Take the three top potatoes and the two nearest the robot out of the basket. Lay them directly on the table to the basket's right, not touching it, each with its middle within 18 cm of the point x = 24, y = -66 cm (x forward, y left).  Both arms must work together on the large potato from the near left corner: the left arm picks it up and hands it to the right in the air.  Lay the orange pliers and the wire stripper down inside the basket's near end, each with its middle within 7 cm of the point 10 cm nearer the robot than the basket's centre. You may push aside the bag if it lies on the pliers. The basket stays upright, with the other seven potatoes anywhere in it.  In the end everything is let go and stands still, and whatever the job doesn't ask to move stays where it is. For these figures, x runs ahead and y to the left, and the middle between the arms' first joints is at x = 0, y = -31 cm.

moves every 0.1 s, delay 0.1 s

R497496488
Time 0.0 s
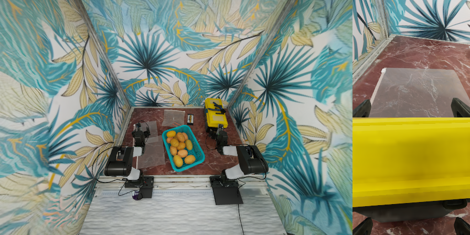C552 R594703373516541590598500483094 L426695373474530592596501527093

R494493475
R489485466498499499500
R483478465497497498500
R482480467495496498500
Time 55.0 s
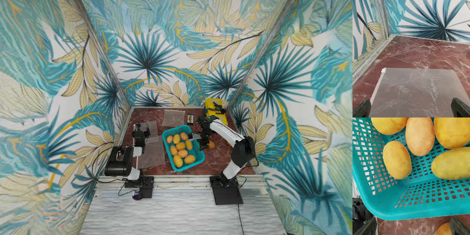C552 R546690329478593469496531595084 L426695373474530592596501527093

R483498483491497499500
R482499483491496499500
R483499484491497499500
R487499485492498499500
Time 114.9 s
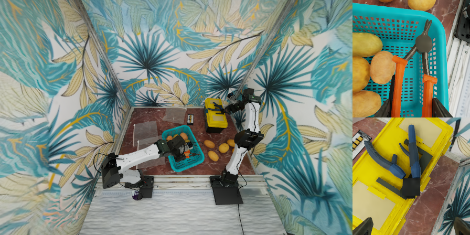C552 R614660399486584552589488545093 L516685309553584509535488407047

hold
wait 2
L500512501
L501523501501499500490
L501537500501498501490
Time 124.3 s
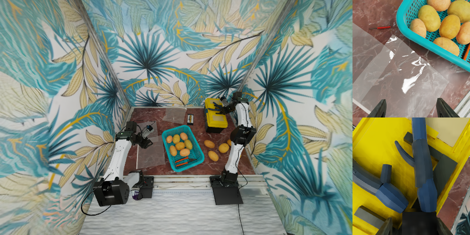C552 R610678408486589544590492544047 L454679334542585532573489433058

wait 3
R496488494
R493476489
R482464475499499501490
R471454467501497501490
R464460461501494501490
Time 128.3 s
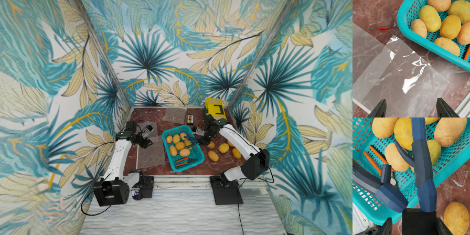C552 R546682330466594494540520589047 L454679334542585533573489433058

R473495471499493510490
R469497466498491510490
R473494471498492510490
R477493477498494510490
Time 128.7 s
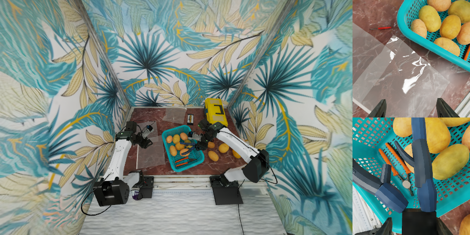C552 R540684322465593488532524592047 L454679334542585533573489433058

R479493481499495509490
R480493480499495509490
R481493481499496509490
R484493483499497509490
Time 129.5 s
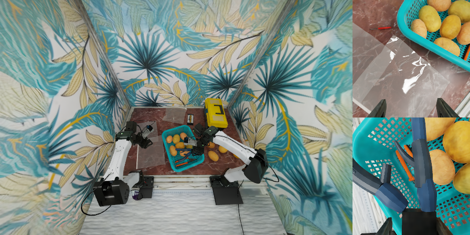C552 R533686315465592483524527593047 L454679334542585533573489433058

R487491487499497508490
R489491489499498508490
R491491491499499508490
R493491493499499508490
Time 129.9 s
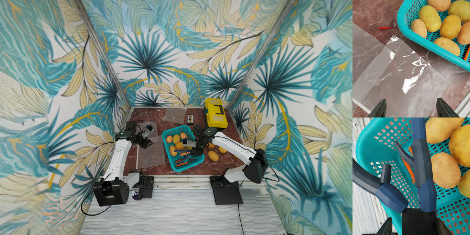C552 R532686314465592481522527594047 L454679334542585533573489433058

R493490493499499508490
R493490493499499508490
R493490494499499508490
R494491495500500507490
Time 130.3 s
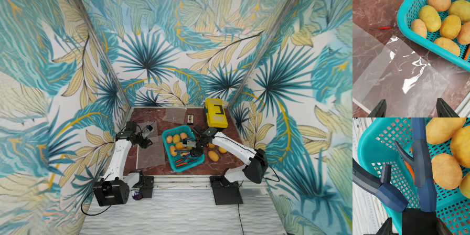C552 R531686313462591480521529593047 L454679334542585533573489433058

R496493496500500505490
R497496498
R498499499
hold
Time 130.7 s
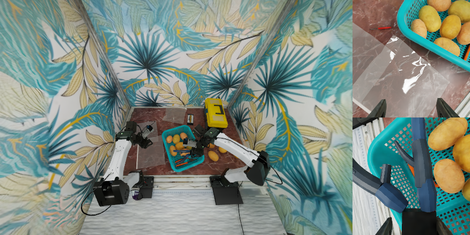C552 R530684312458589481520530593047 L454679334542585533573489433058

hold
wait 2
R500512501
R500523501
R499536501
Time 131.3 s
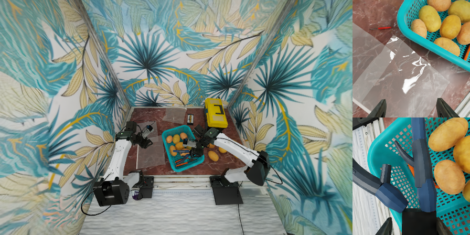C552 R530687311458589480520530593047 L454679334542585533573489433058

R497541503
R495533505
R494532507
R494530508502500502490
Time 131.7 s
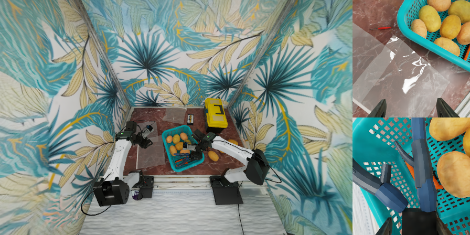C552 R531698310459589479520531593047 L454679334542585533573489433058

R495530506
R496521505
R496517506
R496515506
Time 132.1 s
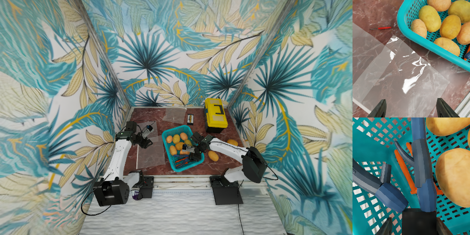C552 R530705311458589480520530593047 L454679334542585533573489433058

R498517504
R500517502
R500515502
R499513502
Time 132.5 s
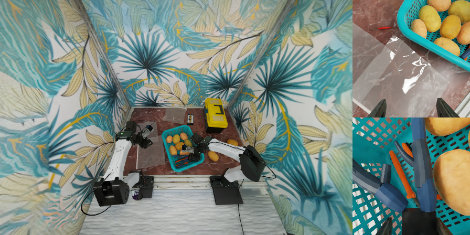C552 R530709311458589481520530593047 L454679334542585533573489433058

R500513502
R500514502
R500511501
R501509501
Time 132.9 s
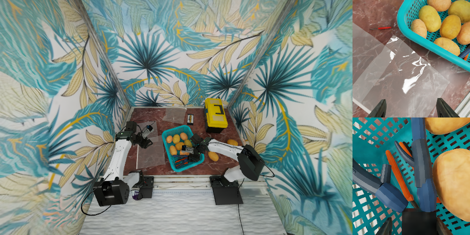C552 R529711312457588481519529594047 L454679334542585533573489433058

R502507500
R502506500
R503506499
R503506499
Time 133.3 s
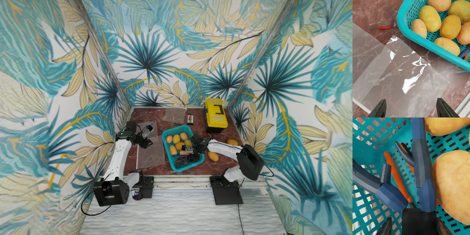C552 R529712312457588482519529594047 L454679334542585533573489433058

R503505499
R503504499
R503503498
R503502498
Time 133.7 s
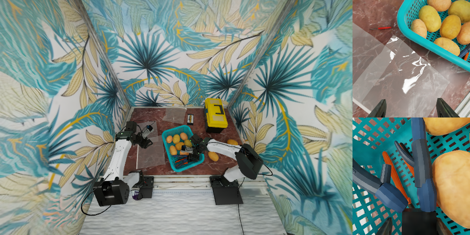C552 R529713312457588481519529594047 L454679334542585533573489433058

R503501498
R503501498
R503501497
R503501497
R503501497
R502501498
R502501498
R501501498
R501501498
R501501498
R502501499
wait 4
R501500499500500499518
R501500499500500499518
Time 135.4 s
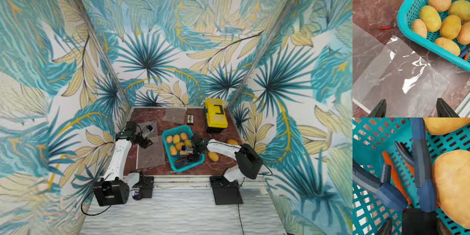C552 R529713312457588481519529594047 L454679334542585533573489433058

R501500500500501499516
R503501499
R502501500
R502501500
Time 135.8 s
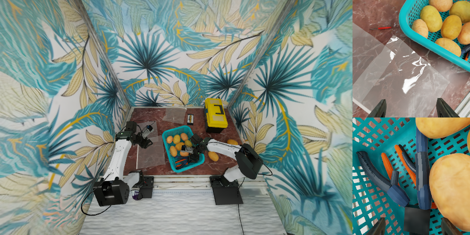C552 R529713312456588481519530594063 L454679334542585533573489433058

R504489500
R506477501
R509458502
R509443506
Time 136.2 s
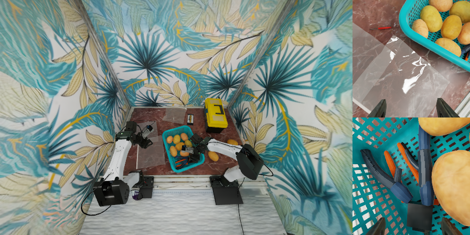C552 R531709310459588477520533592063 L454679334542585533573489433058

R510434512504500501500
R512433515504500502500
R520439517503500500500
R526445519
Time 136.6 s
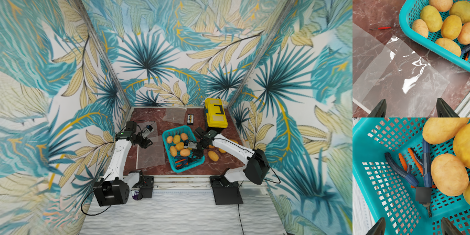C552 R534689314458588479520532593063 L454679334542585533573489433058

R533452525
R538459528503498499500
R533472524502497499500
R524482517501496499500
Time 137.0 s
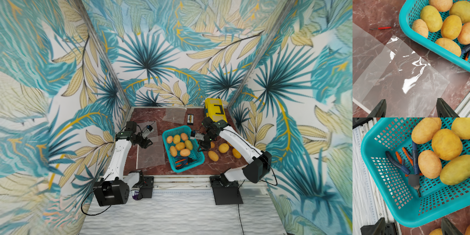C552 R545675323457588482523531592063 L454679334542585533573489433058

R515488512502495499500
R510489512503496500500
R508490513504497500500
R508491514504499500500
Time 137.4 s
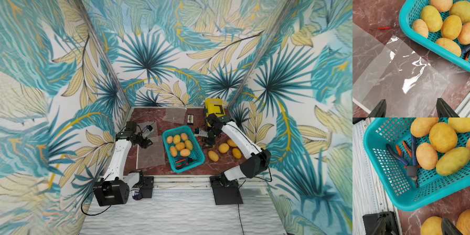C552 R549673324458588478520533592063 L454679334542585533573489433058

R506493514504499500500
R506493515505500500500
R506493516505500500500
R505493515505500500500
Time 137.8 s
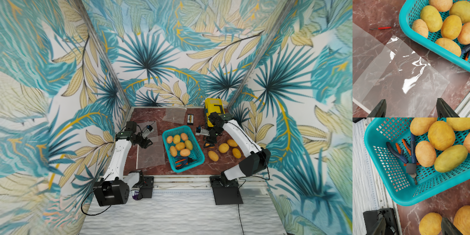C552 R551671325458588477520533592063 L454679334542585533573489433058

R503495513505500500500
R501497512505500500500
R500497511505500500500
R500497512505500500500
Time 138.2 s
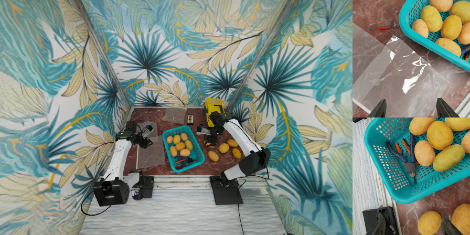C552 R552670326458588477519533592063 L454679334542585533573489433058

R500497512505501500500
R500498510504501500500
R500500508503501499500
R500501507
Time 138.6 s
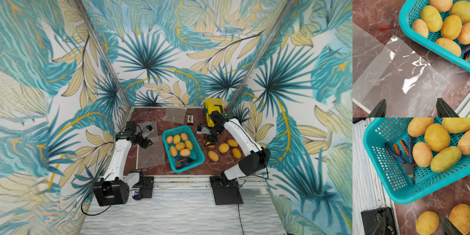C552 R552669328457588479519531593063 L454679334542585533573489433058

R501501505
R501501503
R501501502
hold
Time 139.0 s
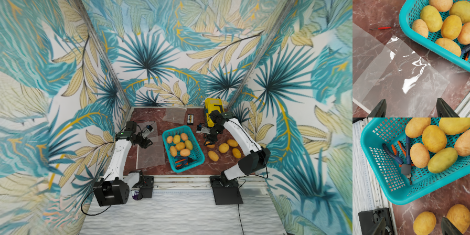C552 R552670329457588481519530594063 L454679334542585533573489433058

hold
hold
hold
hold
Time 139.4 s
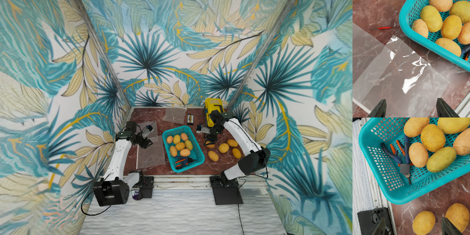C552 R552670329458589481520529594063 L454679334542585533573489433058

hold
hold
hold
hold
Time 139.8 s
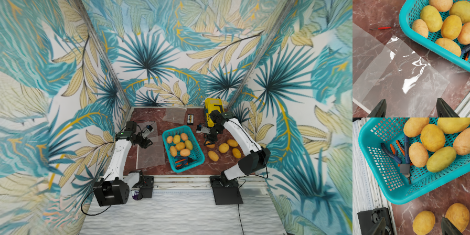C552 R552670329458589481520529594063 L454679334542585533573489433058

hold
hold
hold
hold
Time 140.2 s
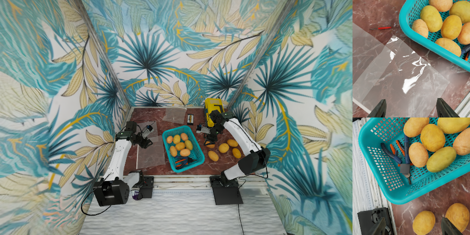C552 R552670329458589481520529594063 L454679334542585533573489433058

hold
hold
hold
hold
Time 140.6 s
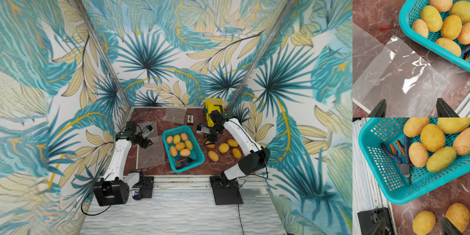C552 R552670329458589481520529594063 L454679334542585533573489433058

done
